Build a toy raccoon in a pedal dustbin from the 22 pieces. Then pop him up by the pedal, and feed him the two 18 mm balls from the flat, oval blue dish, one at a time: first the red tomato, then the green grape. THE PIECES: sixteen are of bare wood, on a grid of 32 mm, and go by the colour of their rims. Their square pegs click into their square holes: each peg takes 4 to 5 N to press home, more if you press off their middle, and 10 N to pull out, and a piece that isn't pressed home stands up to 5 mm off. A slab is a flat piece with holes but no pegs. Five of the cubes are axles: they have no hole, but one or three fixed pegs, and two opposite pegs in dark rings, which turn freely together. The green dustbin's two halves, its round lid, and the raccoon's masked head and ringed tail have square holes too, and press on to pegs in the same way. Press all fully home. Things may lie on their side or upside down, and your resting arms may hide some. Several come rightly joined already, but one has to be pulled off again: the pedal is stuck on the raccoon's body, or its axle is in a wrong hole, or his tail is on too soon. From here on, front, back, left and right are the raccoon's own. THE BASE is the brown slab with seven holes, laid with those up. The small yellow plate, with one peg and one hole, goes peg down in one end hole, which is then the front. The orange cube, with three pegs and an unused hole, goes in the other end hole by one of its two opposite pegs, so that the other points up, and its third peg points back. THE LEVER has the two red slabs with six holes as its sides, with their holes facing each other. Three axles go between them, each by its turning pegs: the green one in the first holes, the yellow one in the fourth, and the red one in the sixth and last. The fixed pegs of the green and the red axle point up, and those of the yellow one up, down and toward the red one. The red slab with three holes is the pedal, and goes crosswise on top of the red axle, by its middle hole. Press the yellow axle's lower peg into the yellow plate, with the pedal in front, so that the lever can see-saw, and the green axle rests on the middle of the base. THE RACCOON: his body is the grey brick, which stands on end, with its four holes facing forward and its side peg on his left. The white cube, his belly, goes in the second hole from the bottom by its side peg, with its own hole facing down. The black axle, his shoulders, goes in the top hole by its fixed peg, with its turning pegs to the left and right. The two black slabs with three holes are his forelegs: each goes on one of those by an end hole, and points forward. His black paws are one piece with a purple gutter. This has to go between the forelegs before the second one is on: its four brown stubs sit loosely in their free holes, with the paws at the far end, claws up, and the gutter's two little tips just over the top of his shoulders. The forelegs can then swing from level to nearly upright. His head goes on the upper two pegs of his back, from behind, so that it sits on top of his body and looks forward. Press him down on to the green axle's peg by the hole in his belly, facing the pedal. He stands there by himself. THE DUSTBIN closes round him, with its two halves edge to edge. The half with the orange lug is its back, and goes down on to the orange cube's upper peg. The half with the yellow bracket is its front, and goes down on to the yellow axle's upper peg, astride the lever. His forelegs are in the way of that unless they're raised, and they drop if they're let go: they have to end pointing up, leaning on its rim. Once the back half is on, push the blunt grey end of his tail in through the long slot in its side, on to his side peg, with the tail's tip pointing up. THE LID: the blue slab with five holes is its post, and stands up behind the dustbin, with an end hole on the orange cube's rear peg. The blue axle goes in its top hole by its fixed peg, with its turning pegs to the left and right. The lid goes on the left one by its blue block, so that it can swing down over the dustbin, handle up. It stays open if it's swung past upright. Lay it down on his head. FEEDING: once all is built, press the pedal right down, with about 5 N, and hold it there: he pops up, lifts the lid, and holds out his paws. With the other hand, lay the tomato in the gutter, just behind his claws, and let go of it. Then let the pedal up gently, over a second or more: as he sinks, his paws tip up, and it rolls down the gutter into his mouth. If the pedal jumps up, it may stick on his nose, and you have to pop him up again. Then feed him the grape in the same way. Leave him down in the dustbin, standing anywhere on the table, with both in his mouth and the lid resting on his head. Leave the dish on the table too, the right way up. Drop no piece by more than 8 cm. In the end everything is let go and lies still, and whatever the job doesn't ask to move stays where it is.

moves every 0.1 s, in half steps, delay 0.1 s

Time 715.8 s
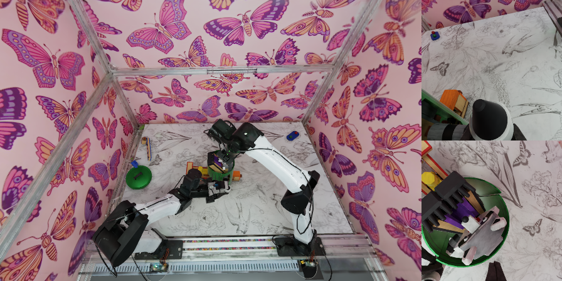C552 R515663363496590543567470568000 L516693335591537518510522403031

R494510527515500493500
R495504531515500495500
R497504530515500495500
R498500528515500495500
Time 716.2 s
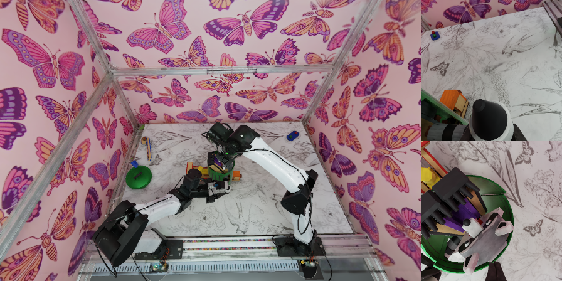C552 R514666363497590543566469569000 L516693335591537518510522403031

R499496525515500495500
R499492523516502497500
R501492523515502495500
R503492522513502496500
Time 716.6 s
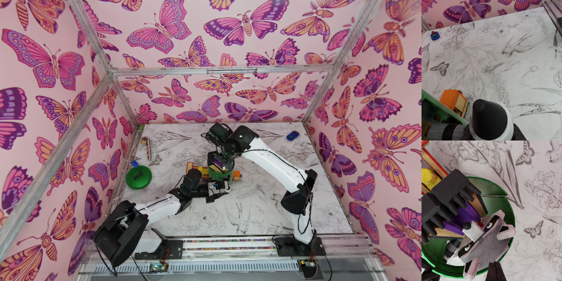C552 R514667363497590543565469569000 L516693335591537518510523403031

R503490522514502498500
R503490522514502498500
R500490521514502498500
R502488520514502498500
R502488520514502498500
